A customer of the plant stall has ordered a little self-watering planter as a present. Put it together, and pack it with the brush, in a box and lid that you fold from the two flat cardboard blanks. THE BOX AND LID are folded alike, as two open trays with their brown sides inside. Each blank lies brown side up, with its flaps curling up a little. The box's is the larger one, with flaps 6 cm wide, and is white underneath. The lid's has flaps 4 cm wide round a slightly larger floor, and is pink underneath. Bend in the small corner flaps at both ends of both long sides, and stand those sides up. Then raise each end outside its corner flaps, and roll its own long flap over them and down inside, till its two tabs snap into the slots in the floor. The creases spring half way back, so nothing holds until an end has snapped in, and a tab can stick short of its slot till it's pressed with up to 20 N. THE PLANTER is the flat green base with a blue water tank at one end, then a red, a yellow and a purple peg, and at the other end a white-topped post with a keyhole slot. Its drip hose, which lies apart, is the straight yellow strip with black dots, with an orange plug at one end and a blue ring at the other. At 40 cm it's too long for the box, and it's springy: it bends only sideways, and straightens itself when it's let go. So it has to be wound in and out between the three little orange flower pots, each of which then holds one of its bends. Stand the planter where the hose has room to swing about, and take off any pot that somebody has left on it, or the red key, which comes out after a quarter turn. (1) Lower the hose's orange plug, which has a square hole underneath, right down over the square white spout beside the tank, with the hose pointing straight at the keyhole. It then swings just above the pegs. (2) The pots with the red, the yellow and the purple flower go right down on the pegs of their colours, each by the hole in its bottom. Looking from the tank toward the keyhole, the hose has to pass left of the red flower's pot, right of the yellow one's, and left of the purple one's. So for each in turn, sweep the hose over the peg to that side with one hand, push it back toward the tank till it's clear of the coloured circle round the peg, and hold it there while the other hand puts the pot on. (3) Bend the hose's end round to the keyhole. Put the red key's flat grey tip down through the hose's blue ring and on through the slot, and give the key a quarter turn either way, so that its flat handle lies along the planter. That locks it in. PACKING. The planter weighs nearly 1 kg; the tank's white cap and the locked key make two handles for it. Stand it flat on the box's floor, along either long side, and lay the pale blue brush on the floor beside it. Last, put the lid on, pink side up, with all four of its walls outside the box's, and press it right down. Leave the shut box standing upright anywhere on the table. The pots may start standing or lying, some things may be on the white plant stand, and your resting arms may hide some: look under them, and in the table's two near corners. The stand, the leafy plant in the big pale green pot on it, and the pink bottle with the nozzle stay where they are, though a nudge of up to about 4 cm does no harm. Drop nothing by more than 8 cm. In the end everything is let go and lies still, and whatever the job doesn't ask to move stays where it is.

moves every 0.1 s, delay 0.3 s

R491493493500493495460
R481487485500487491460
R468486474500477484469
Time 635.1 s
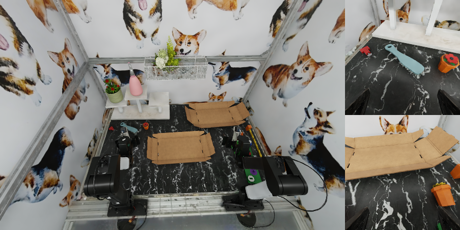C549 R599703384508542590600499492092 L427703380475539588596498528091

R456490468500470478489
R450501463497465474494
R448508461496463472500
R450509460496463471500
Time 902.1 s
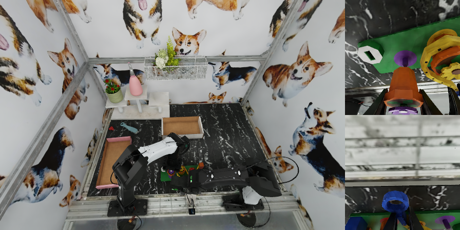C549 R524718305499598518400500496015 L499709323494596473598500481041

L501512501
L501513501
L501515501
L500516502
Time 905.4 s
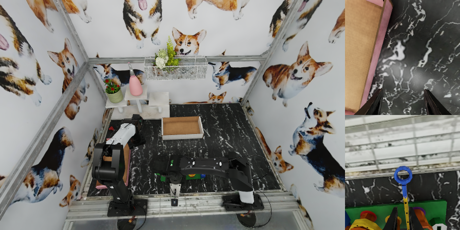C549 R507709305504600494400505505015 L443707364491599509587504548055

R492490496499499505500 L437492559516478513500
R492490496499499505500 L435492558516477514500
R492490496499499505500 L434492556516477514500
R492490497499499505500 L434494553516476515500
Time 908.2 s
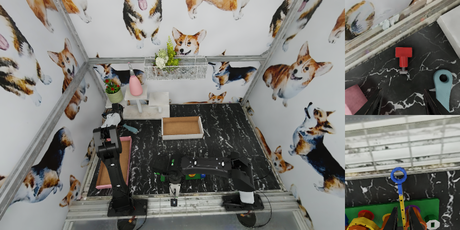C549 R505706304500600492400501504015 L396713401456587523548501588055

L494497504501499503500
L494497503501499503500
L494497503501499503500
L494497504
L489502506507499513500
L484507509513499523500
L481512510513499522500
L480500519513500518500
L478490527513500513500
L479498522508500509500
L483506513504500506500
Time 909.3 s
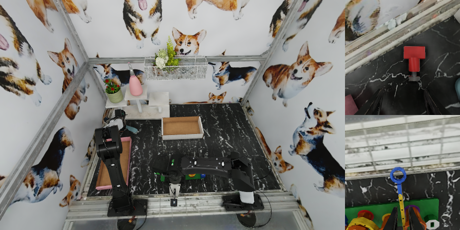C549 R505706304500600492400501504015 L393721399445580525547505588055

L487507508502500505500
L491502507503500504500
L493501507503500504500
L494502505502500504500
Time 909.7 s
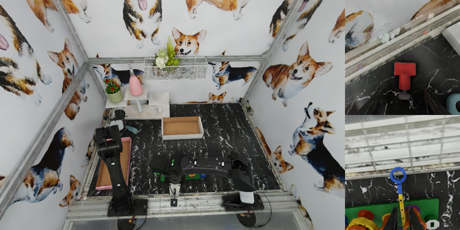C549 R505706304500600492400501504015 L389722404441575530547501588055

L494503503501500503500
L495502501500500503500
L495502501500500503500
L495502501500500503500
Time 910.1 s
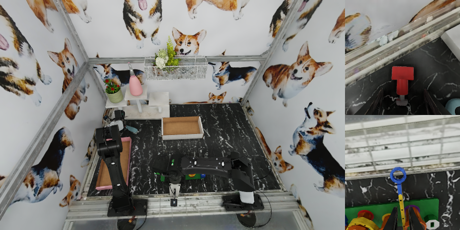C549 R505706304500600492400501504015 L389722405440573532547500588055

L495502501500500503500
L495502501500500503500
L495502501500500503500
L495502500
L496501499
L497501499
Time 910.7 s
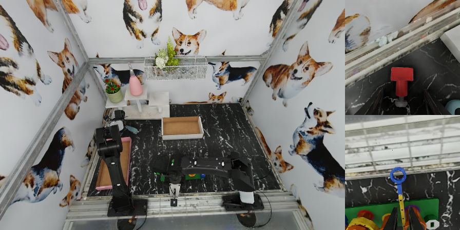C549 R505706304500600492400501504015 L388722405439573532547500588055

L498501498
L499502498
L499502498
L499501498
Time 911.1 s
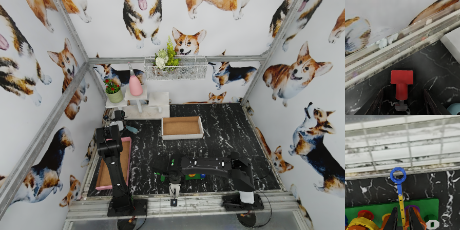C549 R505706304500600492400501504015 L388722406438572533547500588055

L499501498
L499501498
L499501498
L499501498
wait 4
R505493507497513500517 L500500500500500500460
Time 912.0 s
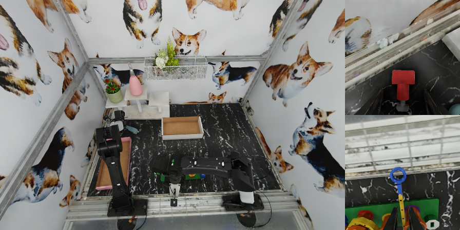C549 R505706304500600492400501504015 L387723405438572532547501588055

R510486513494526501517 L500500500500500500460
R514479519491537501510 L500500500500500500463
R518473522490544502500 L501500500500500500484
R521472519489546501500 L501486500500500500487
R522474515488546500500 L501472500500500500487
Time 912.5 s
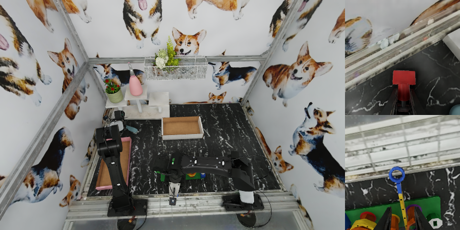C549 R506705306499599490401500515031 L387723405438571532547501588015

R522478514487547499500 L515462495502507498487
R522479514486547499500 L528453491505514496490
R522479515485547500500 L548449486511524493490
R521478515485547500500 L561450489516531491490
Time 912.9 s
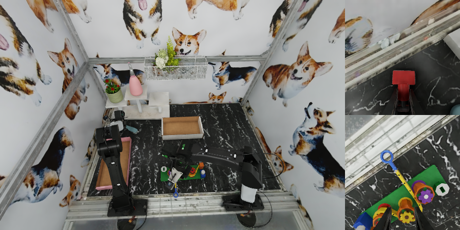C549 R509696315488598485417499556031 L387722404438572531547502588014

R520477514483546500500 L571455493518536490490
R519477514482546500500 L574458497519539489490
R519477514480545501500 L575459498520540489490
R518475515480545502500 L576458496521540489490
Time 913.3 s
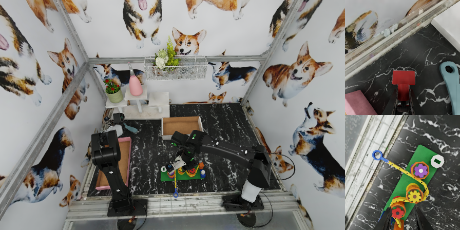C549 R515689322479596481450506586031 L399713394450574544562496578014

R517473515480545502500 L578456494521540488490
R516471516480545503500 L580455492521541488490
R515470517480544503500 L580455490521541488490
R514469518481544504500 L580456487521541488490
